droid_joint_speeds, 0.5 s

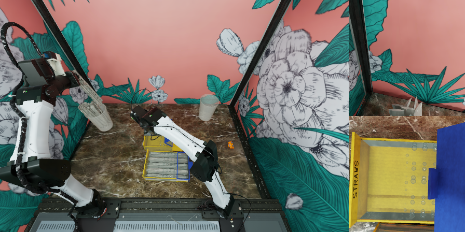R joints 52 125 130 -79 22 48, 340 32 195, 45 -1 -89, 1 -100 2, 0. L joints 15 100 120 -39 7 -5, 492 415 440, 94 12 -32, 17 -98 13, 13. Camera -52 -61 799, 64 -1 -77, 0 -100 1

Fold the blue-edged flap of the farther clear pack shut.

[0.00, 0.00, 0.00, 0.00, 0.00, 0.00, 1.00, 0.00, 0.00, 0.00, 0.00, 0.00, 0.00, 0.90]
